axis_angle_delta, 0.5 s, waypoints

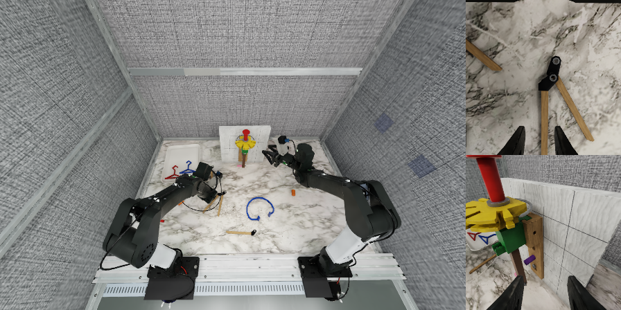R 466 -107 211, 68 71 -16, 72 -69 0, 46. L 292 173 56, 23 -23 -95, -62 -78 4, 32. Camera -57 67 796, 64 0 -77, 0 -100 0

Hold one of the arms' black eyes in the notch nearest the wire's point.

right position: 0.0 0.0 0.0; rotation: -0.31 -0.74 0.60 0.1; gripper: 4.6
left position: 0.2 -0.8 -3.5; rotation: 0.36 0.93 -0.03 1.5; gripper: 3.1
